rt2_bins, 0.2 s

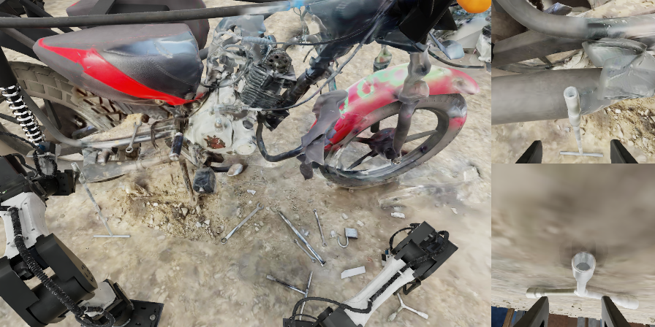R 200 -626 31, -55 -4 -83, 17 -98 -7, 40. L 308 510 410, 80 17 -58, 16 -99 -7, 53. Camera -111 -57 1040, 64 4 -76, 10 -99 3

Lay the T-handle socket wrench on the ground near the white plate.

0 130 130 147 124 124 130 144 131 130 127 127 128 128 135
